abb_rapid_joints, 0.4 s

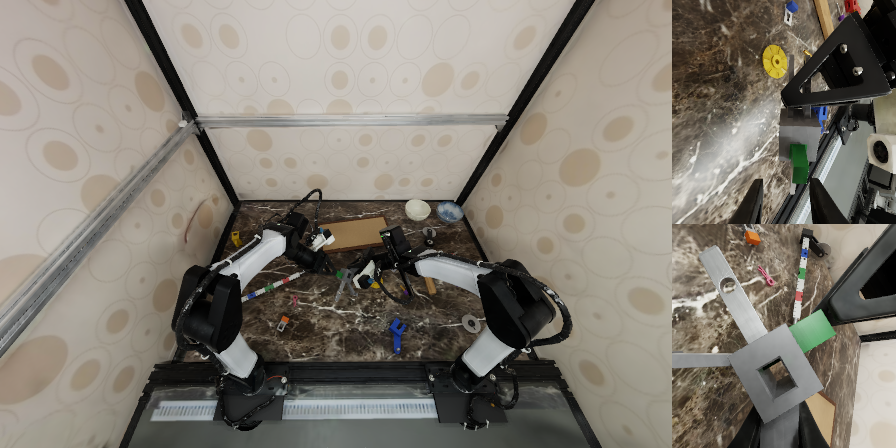R joints 30 101 58 -8 -43 -98, 303 5 118, 6 83 -55, 57 43 71, 21. L joints -19 99 72 -55 46 6, 277 81 151, -14 -72 -68, -43 -58 70, 34. Camera -55 64 799, 63 -1 -77, -1 -100 0
T_ROB_R: MoveAbsJ [30.2,100.5,58.4,-8.0,-43.4,-98.1], vmax, fine, tool0;
T_ROB_R: g_MoveTo 20.6;
T_ROB_L: MoveAbsJ [-19.2,98.6,72.4,-55.5,46.5,6.5], vmax, fine, tool0;
T_ROB_L: g_MoveTo 34.1;

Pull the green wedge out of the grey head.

T_ROB_R: MoveAbsJ [29.8,102.1,58.3,-7.5,-45.0,-98.0], vmax, fine, tool0;
T_ROB_R: g_MoveTo 0.0;
T_ROB_L: MoveAbsJ [-21.5,98.0,69.9,-49.4,47.9,2.5], vmax, fine, tool0;
T_ROB_L: g_MoveTo 33.3;
